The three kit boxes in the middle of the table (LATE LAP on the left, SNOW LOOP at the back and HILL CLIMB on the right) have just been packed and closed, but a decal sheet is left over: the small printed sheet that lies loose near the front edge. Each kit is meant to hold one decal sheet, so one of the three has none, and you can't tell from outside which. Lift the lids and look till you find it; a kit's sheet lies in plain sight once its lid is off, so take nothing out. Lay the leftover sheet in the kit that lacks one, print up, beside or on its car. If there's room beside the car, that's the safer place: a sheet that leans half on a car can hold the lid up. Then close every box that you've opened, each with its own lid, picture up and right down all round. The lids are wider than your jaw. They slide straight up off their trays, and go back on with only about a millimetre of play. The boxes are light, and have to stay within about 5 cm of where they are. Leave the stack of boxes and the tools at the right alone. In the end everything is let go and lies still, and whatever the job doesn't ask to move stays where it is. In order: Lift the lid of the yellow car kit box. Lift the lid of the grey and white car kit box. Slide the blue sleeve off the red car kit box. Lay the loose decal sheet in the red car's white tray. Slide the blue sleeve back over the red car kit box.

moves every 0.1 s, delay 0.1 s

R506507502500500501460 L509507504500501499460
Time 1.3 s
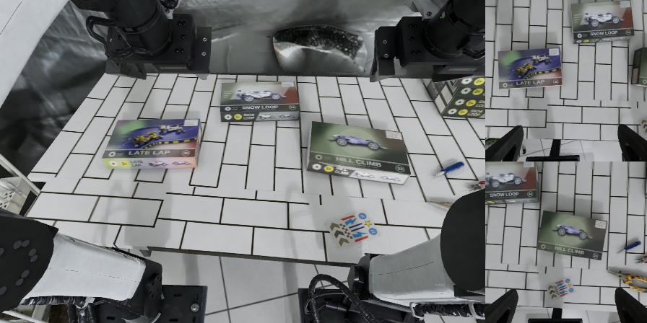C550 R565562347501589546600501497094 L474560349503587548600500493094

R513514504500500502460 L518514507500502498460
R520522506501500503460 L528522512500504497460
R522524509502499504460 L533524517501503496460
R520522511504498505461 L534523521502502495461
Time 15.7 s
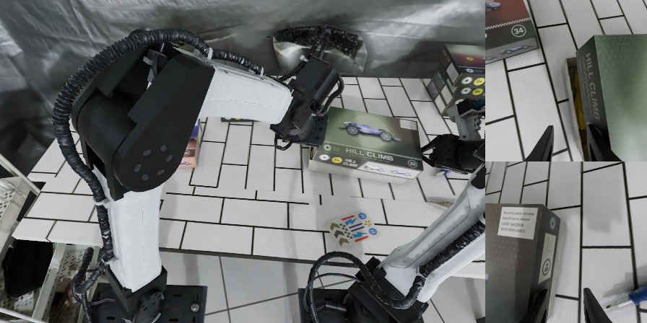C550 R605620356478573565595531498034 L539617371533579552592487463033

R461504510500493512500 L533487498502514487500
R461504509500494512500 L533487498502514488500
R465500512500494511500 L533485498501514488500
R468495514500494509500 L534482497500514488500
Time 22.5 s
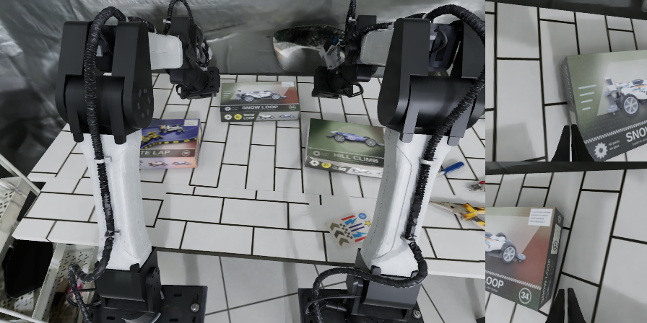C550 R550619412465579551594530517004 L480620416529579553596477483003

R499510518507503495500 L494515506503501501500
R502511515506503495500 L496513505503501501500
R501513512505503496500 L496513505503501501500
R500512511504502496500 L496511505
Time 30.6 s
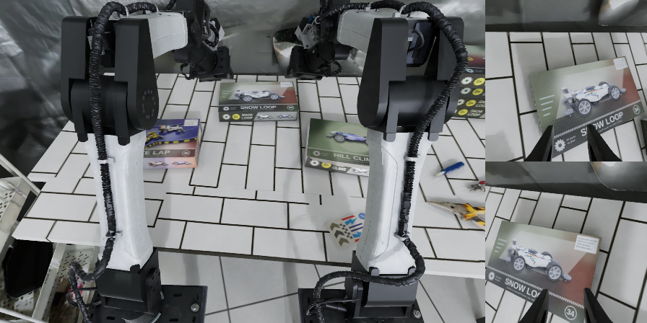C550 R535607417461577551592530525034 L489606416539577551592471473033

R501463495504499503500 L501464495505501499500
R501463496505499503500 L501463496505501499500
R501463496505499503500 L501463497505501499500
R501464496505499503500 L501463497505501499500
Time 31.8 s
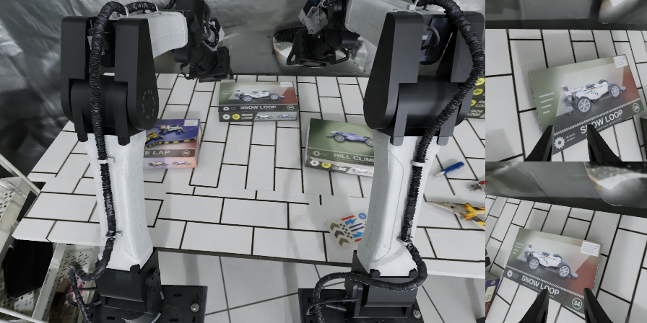C550 R535596416459573555591531527034 L489606416539577550592471474033

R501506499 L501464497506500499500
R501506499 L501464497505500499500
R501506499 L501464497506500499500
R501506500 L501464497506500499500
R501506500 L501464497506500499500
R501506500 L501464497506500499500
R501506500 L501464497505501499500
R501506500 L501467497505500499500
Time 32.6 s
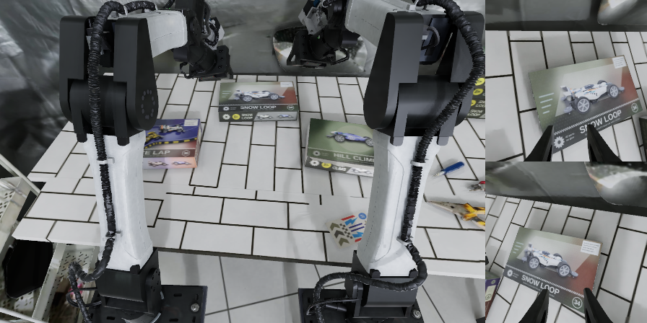C550 R535596416459573555591531527034 L489604416539577551592471473033

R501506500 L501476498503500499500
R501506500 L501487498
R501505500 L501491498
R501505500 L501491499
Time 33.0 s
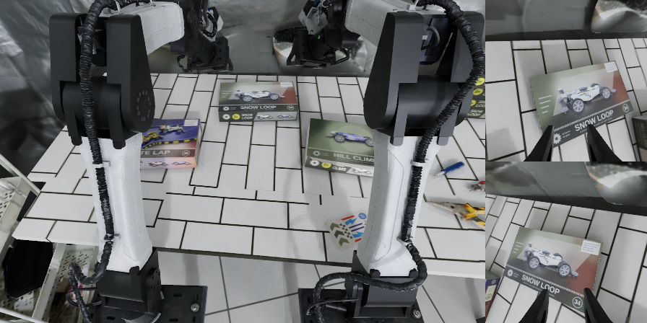C550 R535596416459573554591531527034 L489599415540575553592471472033

R508514501499501499473 L494501501500499500473
R515523503499502499473 L486510503500498501473
R522535504499503498486 L478522505500497502487
R525545506499504497500 L472534507500496503500
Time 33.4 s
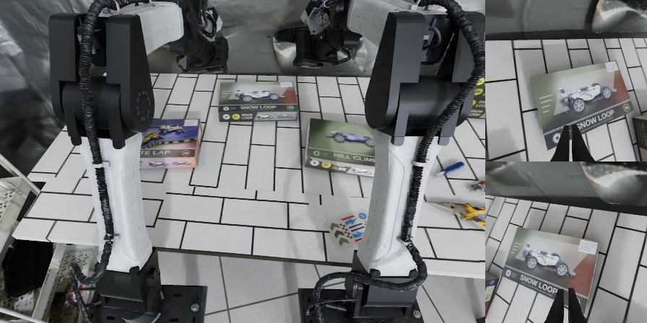C550 R537597416460573555591531526005 L488600416539575554592471473003

R525550507499503496500 L470542508500496504500
R520554509501503495500 L475546509500496504500
R516559509501503494500 L480550510500496505500
R513563507499503493500 L483553510499495505500
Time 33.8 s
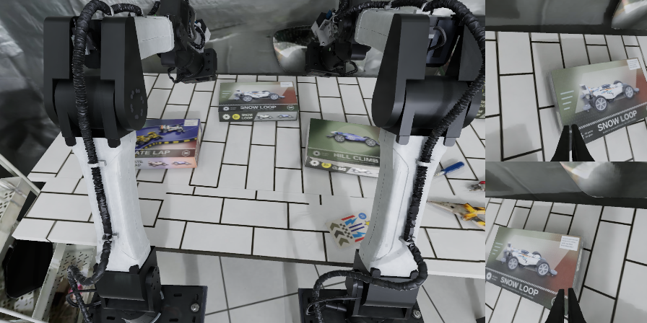C550 R543605416462573557593531522004 L480607416536575555593473477003

R512556507499502493500 L486550508499496505500
R510549507500502494500 L488545507499496504500
R508544506500502494500 L490539506499496504500
R507543504500502494500 L492537506499497504500
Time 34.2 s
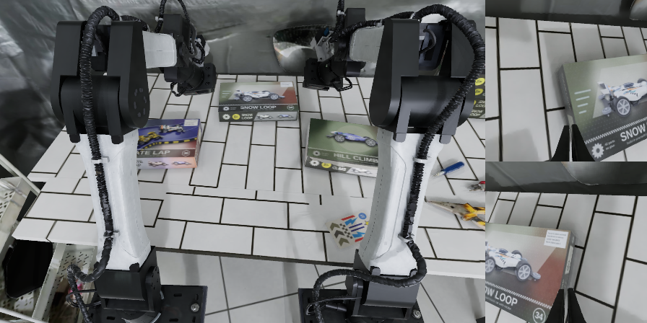C550 R545615417465574557594529520004 L479617417533576556594475478003

R506543502499502495500 L492537504498497503500
R505542501498502495500 L493536502498497503500
R504538500498501496500 L494533501497497503500
R503537500497501496500 L494531500497497503500
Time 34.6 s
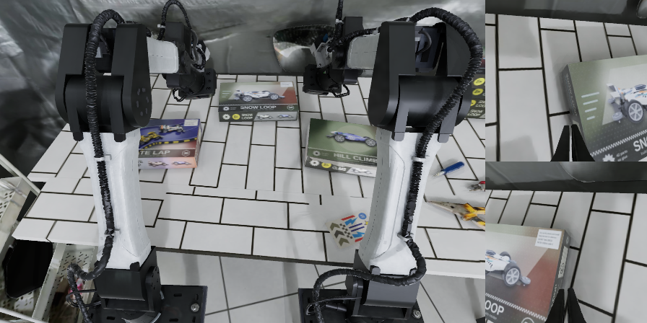C550 R545619418466573559594528520004 L478621418532576557595476479003

R502537499497501496500 L495531501497497503500
R501539498497501496500 L497533500497498502500
R501539497497501496500 L497534499497498502500
R501537497496501496500 L497532497496498502500
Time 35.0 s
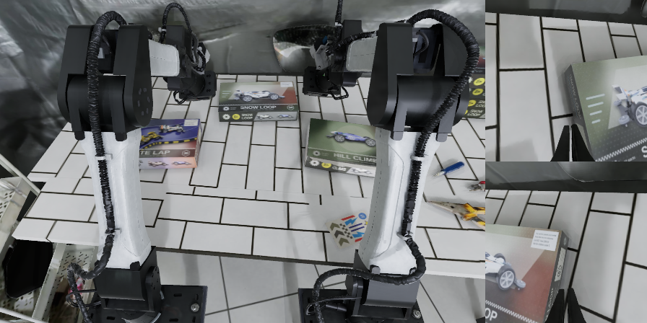C550 R546620419467573560594527520004 L478623419532575558595476479003

R502534497496501496500 L497528498496498502500
R502532498496501496500 L497525499497498502500
R502530498497501497500 L497524499497498502500
R501530498497501497500 L496524498496498502500
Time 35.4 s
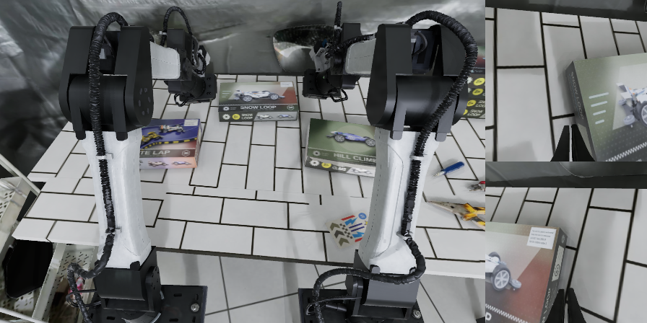C550 R546622418467573559594527519004 L478624419532575558595476479003

R501530498497501497500 L496525497496498502500
R501530497497501496500 L496525497496498502500
R501531497496501496500 L497525497496498502500
R501531496496501497500 L497525497496498502500
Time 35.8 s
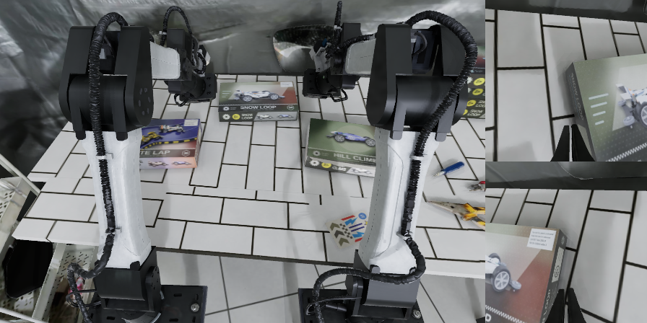C550 R546622419467573560594527519004 L478624419532575558595476479003

R501531496496501497500 L497525497496498502500
R501531496496501497500 L496525497496498502500
R501531496496501497500 L496525497496498502500
R501531496496501497500 L497523497496498502500
R501531496496501497500 L498518498497498501500
R501528496496501497500 L497515499497498501500
